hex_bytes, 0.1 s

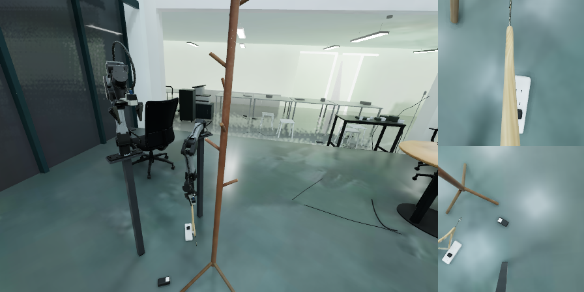R -396 239 837, 32 89 -33, -70 -1 -71, 93. L -163 998 1182, 10 96 -25, -95 2 -31, 12. Camera 1417, 2 38 92, 100 -5 0

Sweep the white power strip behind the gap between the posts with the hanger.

8008008008008008000007D78417F57F9809800FFF
